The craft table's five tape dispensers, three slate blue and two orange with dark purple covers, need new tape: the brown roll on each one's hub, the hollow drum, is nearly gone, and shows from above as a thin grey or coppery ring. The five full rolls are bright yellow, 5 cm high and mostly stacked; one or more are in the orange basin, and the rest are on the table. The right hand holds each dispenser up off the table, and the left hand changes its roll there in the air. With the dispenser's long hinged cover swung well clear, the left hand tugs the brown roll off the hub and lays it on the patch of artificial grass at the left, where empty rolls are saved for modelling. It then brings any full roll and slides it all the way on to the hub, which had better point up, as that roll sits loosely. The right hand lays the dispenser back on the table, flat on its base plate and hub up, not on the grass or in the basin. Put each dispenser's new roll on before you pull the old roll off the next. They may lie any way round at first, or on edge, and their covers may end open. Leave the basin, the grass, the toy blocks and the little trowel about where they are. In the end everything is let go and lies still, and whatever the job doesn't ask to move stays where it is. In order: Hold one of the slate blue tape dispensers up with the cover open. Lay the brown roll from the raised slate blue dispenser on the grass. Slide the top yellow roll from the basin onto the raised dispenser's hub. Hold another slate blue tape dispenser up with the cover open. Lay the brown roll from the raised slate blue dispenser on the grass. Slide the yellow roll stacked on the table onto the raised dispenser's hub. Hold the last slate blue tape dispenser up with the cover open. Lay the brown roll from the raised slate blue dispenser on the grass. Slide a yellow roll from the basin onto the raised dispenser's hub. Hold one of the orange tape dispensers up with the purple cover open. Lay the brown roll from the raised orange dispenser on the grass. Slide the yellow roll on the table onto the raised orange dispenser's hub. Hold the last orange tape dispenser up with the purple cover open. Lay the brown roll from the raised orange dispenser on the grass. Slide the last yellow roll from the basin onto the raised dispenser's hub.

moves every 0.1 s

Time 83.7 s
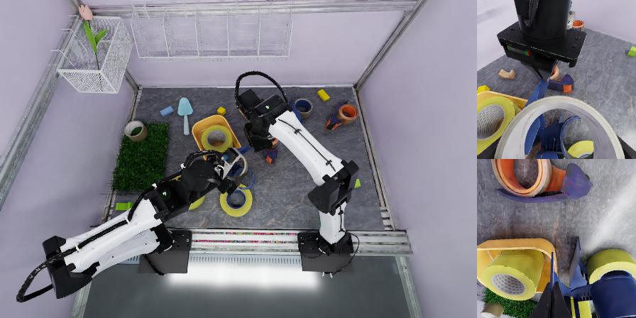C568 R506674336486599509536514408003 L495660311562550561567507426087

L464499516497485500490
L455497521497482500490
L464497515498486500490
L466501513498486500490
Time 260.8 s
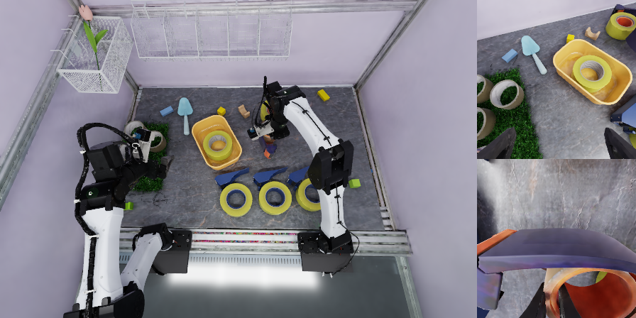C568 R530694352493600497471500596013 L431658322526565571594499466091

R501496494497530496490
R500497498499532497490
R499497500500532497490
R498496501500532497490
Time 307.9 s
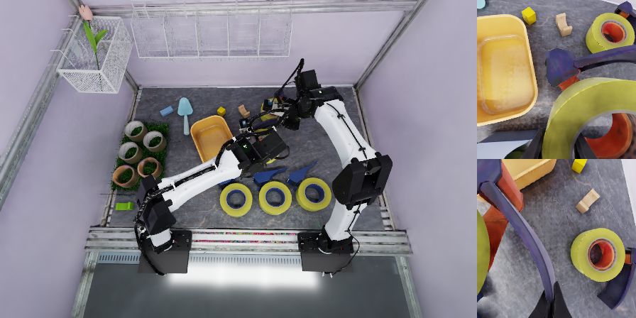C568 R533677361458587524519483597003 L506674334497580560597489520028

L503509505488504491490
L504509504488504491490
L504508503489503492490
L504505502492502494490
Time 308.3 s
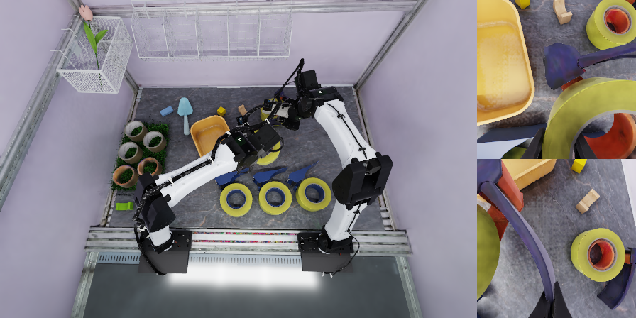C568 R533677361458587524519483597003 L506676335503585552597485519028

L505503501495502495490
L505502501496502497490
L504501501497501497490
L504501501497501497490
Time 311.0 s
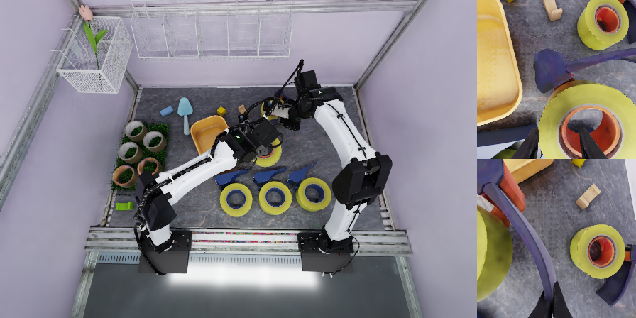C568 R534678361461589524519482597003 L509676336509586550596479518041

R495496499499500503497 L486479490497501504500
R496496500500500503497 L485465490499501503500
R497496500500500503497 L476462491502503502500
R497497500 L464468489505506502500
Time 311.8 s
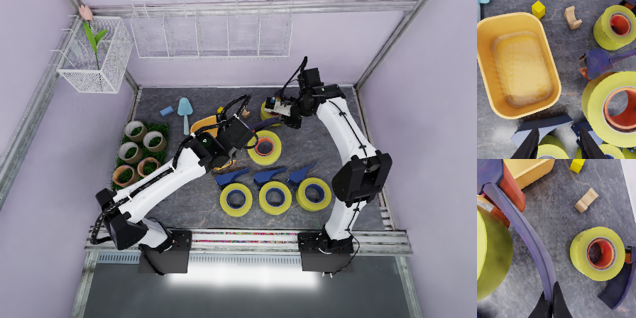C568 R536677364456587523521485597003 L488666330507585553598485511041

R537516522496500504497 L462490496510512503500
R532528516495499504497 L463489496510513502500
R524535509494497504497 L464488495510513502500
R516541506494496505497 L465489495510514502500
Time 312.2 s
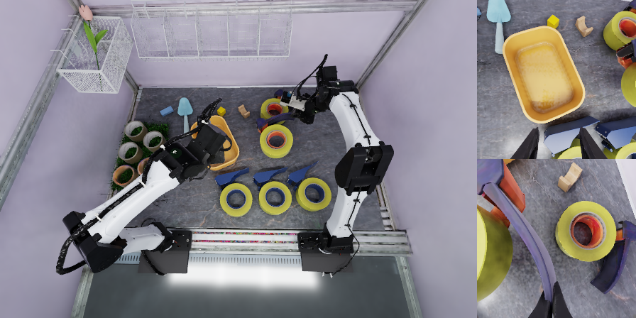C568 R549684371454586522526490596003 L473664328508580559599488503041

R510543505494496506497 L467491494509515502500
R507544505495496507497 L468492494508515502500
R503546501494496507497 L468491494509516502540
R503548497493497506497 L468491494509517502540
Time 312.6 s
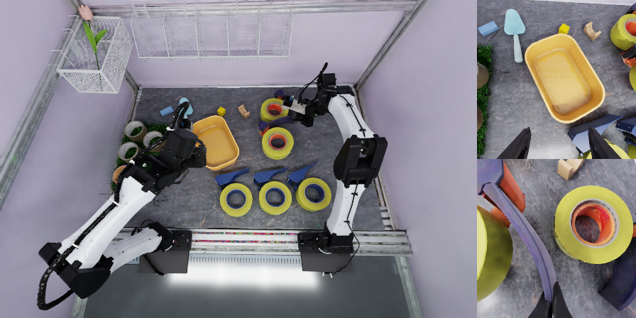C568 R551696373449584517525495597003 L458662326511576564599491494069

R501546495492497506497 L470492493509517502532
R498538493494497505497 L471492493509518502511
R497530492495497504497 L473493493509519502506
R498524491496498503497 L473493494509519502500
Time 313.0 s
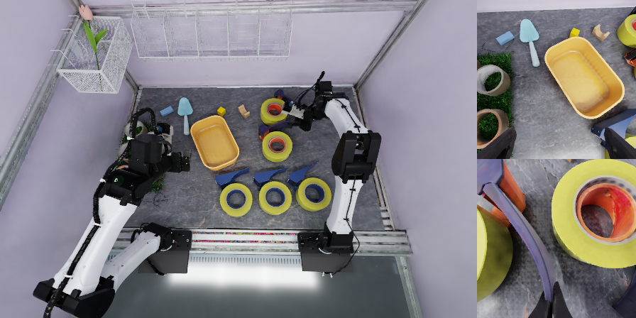C568 R551706374446583515524498597003 L442661324513572568599494487090

R498517491497498503497 L475492494509520503500
R498514490496498503497 L476491493510522503500
R499512489496498502497 L477492492510522503500
R499511489495498502497 L493495493508520501500
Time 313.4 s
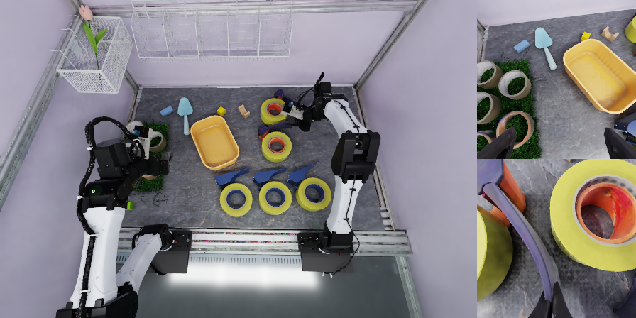C568 R551707375446582516524497597003 L427659323515568572598499481090

R500511488495499502497 L509497496505519500500
R500511488495499502521 L519498498504517499500
R500510489495499501521 L516498499503512498500
R502508493497499499516 L513498499502509498500
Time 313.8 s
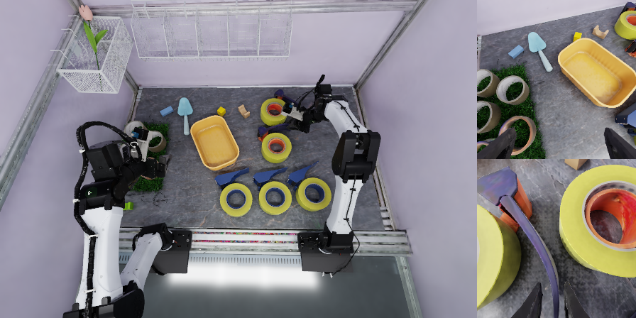C568 R549706373440579513523502597022 L429659322522566571596500471090

R506511496498499495500 L511499500502507498500
R508512498499500494500 L508499500501505498500
R508511499499500494500 L505500500501503499500
R511496499500500494500 L503499500
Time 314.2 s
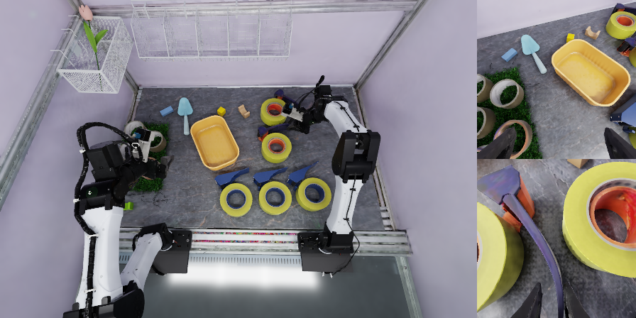C568 R549707372441580511523503597022 L431659322526566571594499466090

R513479499500500495500 L501499501
R514465500501500496500 L499498501
R514451500502500497500 L499498501
R513447496503500498500 L499498501
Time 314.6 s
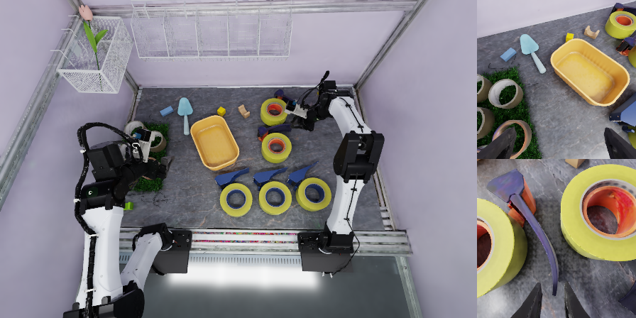C568 R553701371442581510524505597022 L431659322527566570594499466090

R511448491 L499498501
R508457491502499498500 L499498501
R505458490504499498540 L499498501
R503461490504499498540
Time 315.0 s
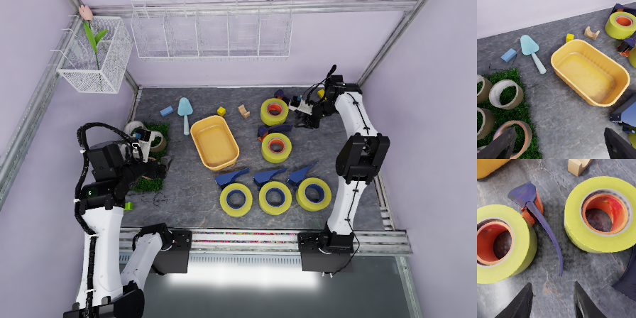C568 R555693369442581509523506597050 L431659322527565571594499466090

R503462489504499498540
R504465490504500498530
R504468493505500498522
R504469495506500498507
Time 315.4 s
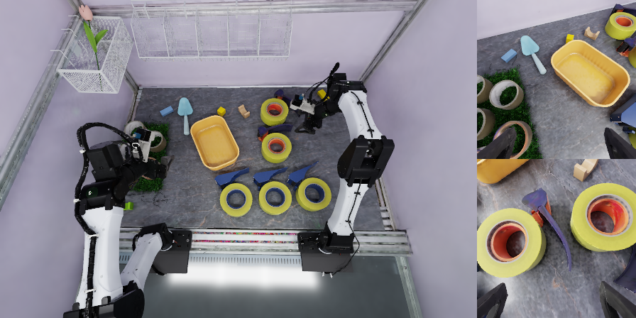C568 R555688366442581508523507597090 L431658322527565571594499466090

R504471496506500498500
R504473496505500498500
R504474496505500498500
R504474496505500498500
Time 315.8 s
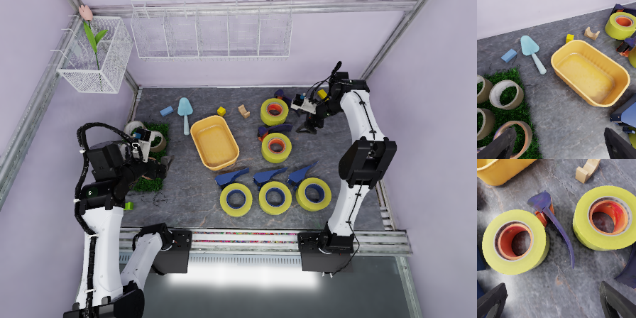C568 R555685364442581507523508597090 L431658322527565571594499466090

R504475498506500498500
R503475500506500498500
R503477501506500498500
R503479502506500498500
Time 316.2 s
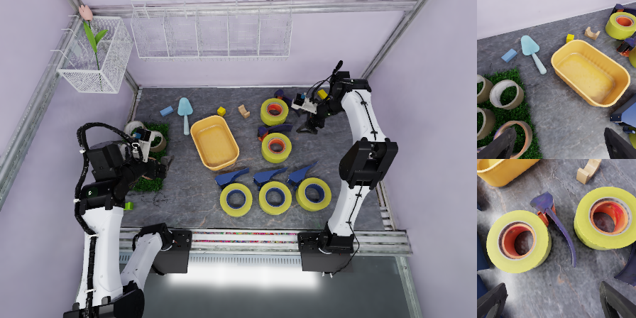C568 R555684363442581507523508597090 L431658322526565571594499466090

R503480502506500498500
R503481502506500498500
R502482502506500499500
R502486501505500499500
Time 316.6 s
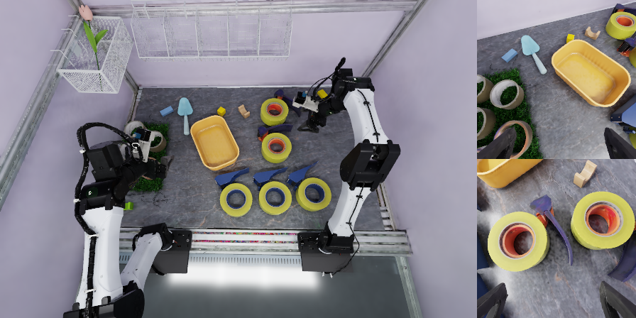C568 R556680364443582510523504597090 L431658322526565571594499466090

R501494501
hold
R500504501
R500504501
R500504501
R499504501
R499504500
R500504500
R500504500
R499504500
R499504500
R500504500
R500503500
R500503499
R500503500
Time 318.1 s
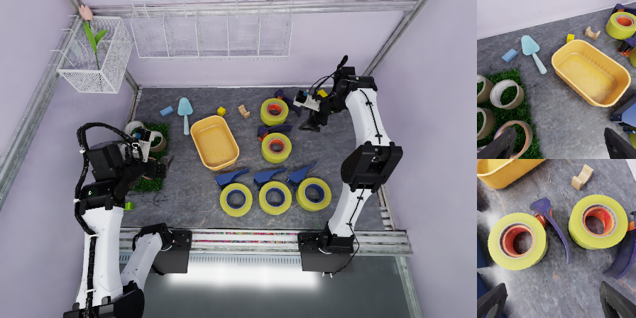C568 R556678364444582512523502597090 L431658322526565571594499466090

R500503500
hold
hold
hold
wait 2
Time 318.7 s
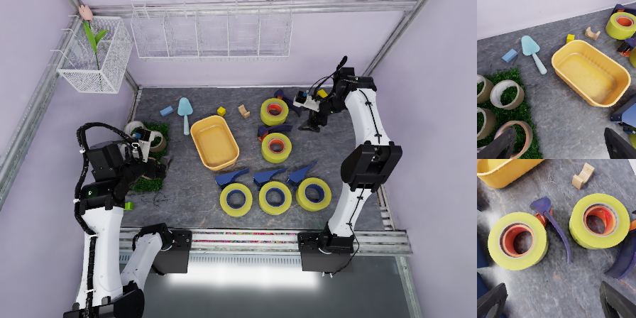C568 R556679364444582512523502597090 L431658322526565571594499466090

done
